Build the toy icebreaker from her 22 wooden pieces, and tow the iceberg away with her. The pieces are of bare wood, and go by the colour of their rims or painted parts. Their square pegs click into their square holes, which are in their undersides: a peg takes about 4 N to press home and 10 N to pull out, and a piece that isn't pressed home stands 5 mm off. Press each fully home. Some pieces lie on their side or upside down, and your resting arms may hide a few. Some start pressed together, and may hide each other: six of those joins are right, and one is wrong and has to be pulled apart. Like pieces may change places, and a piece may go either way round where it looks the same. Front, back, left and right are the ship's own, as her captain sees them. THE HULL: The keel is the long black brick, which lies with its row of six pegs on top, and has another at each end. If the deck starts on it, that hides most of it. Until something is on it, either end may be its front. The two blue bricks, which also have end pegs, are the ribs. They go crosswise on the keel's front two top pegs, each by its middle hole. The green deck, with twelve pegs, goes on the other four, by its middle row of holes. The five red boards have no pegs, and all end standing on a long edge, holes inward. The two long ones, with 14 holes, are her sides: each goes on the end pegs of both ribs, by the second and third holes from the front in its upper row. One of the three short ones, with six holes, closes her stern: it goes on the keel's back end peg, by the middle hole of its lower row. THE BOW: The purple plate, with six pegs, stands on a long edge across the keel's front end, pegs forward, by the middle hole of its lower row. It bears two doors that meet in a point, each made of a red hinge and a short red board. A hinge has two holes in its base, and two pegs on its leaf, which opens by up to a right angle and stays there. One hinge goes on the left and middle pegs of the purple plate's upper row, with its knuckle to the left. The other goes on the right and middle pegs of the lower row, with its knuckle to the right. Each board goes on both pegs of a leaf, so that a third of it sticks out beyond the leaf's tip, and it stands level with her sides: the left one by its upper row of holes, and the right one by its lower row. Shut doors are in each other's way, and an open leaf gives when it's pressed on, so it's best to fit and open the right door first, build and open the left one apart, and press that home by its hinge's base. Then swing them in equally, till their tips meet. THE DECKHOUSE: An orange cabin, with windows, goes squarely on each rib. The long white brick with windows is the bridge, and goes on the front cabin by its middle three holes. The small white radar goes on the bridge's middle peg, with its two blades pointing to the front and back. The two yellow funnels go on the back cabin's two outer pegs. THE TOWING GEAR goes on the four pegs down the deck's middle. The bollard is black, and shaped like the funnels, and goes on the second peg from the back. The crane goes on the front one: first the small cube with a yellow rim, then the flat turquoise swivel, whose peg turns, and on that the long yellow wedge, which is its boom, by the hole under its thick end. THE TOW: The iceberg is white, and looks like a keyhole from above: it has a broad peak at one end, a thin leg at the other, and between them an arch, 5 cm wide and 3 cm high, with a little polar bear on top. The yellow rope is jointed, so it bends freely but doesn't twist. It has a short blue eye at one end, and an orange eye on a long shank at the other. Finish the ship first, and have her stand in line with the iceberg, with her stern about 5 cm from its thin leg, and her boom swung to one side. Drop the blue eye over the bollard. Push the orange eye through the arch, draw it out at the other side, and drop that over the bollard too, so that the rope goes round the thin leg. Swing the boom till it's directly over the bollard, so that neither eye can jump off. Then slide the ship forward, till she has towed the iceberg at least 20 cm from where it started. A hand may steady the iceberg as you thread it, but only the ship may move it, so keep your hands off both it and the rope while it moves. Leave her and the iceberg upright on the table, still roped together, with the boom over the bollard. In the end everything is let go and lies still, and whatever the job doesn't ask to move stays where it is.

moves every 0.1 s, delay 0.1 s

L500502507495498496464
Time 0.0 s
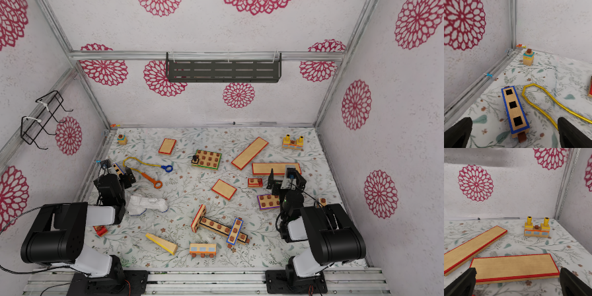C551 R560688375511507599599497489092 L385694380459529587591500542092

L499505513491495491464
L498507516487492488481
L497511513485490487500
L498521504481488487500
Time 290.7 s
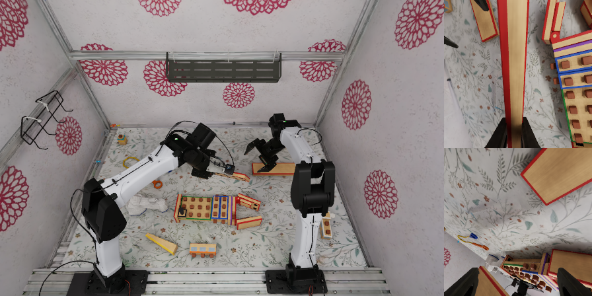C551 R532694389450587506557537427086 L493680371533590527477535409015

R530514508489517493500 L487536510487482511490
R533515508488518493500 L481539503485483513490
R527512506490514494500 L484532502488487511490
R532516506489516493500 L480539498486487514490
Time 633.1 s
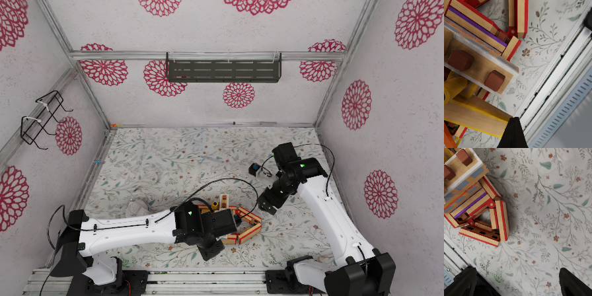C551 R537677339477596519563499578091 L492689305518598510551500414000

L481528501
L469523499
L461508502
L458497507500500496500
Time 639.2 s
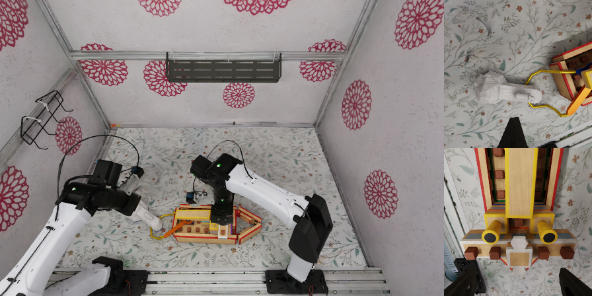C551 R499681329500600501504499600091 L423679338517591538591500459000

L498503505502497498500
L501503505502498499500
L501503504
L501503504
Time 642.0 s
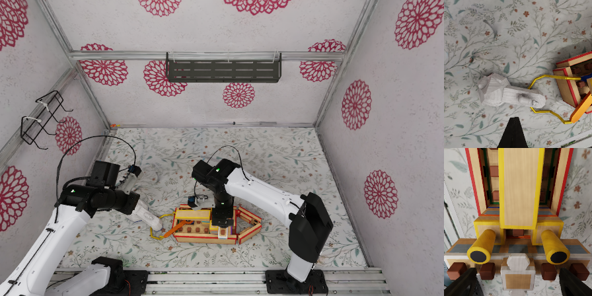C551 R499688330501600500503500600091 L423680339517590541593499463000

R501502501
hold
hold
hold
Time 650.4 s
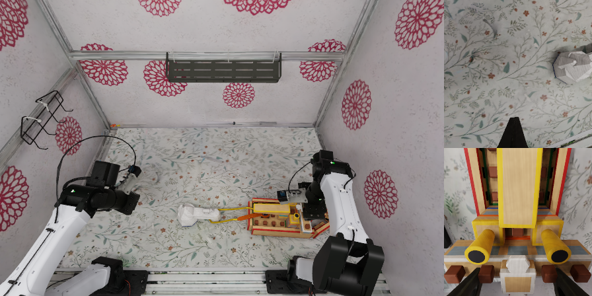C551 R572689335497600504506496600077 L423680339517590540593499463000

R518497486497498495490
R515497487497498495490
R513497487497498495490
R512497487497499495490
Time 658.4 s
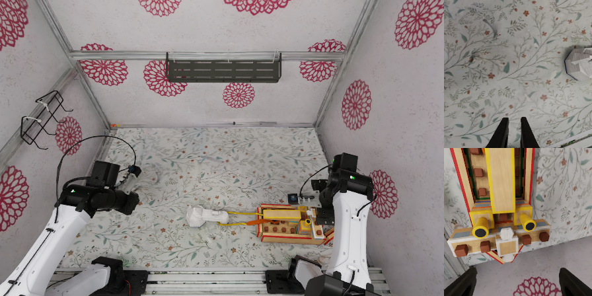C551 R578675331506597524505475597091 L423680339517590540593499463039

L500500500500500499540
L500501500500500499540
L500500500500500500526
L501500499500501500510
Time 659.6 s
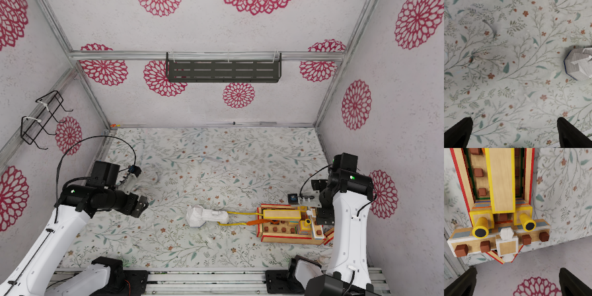C551 R578675331506597524505475597091 L423680339517590540593499462091

hold
hold
hold
hold
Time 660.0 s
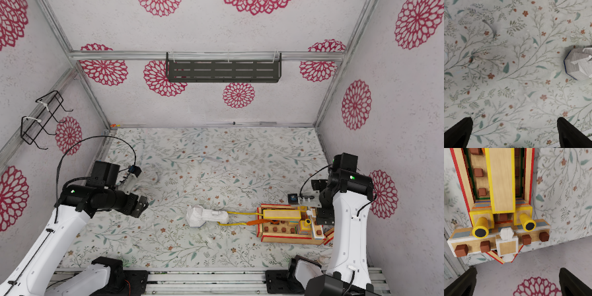C551 R578675331506597524505475597091 L423680339517590540593499462091

hold
hold
hold
hold
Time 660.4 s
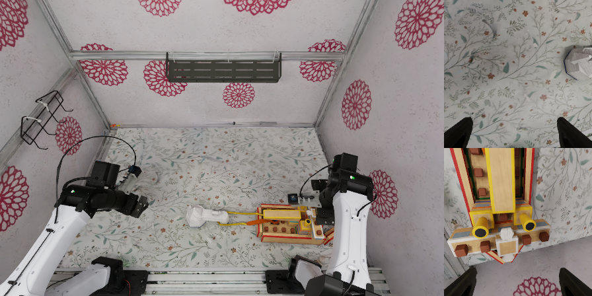C551 R578675331506597524505475597091 L423680339517590540593499462091

done
